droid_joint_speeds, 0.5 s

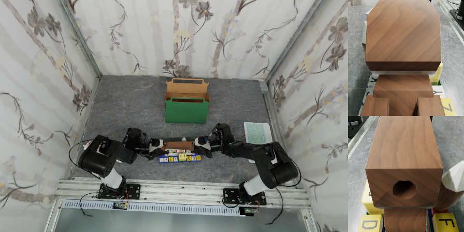R joints 23 91 28 12 -60 -47, 209 -55 65, -6 92 -39, 100 6 1, 22. L joints -18 93 14 45 65 34, 201 84 60, 6 -96 -26, -100 -5 -3, 23. Camera -122 33 974, 50 2 -86, 4 -100 0

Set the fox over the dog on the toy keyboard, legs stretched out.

[-0.02, 0.04, 0.11, -0.16, 0.01, -0.09, 1.00, 0.04, -0.02, 0.10, -0.25, 0.01, 0.12, 1.00]
